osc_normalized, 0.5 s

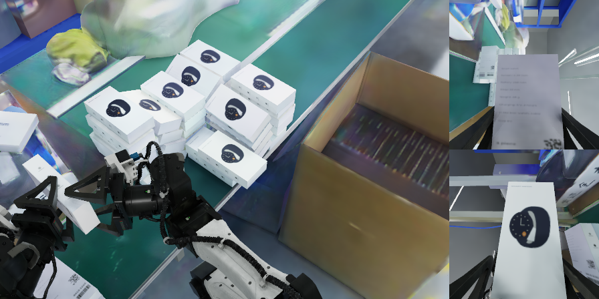R 250 -138 267, 71 70 1, 2 -1 -100, 93. L 305 -129 259, 54 -84 -3, 3 -2 100, 79. Camera -203 -6 912, 40 -48 -78, -77 -63 -1

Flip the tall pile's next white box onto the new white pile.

[-0.013, -0.350, 0.012, -0.286, -0.100, -0.308, -0.99, -0.106, 0.179, -0.083, 0.422, 0.007, 0.031, -0.45]
